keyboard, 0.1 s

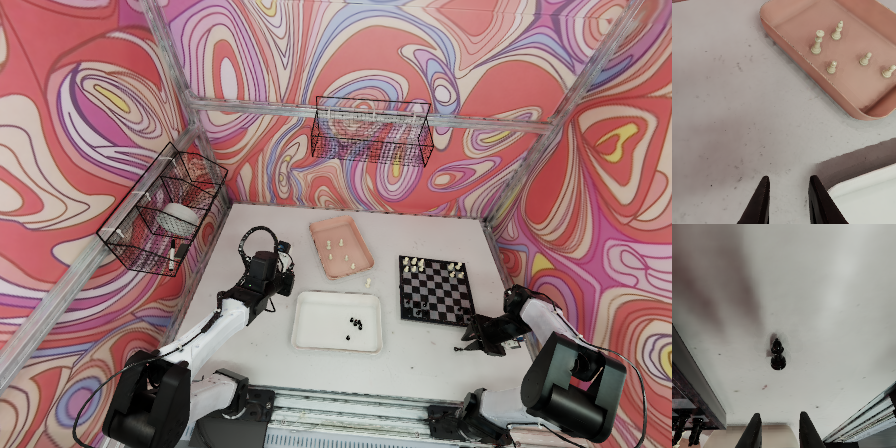R 402 819 254, -38 92 -1, -4 -2 -100, 22. L -133 748 440, 24 66 71, 95 0 -32, 23. Camera 882, 2 76 65, 100 -3 0

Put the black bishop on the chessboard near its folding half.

R> x1
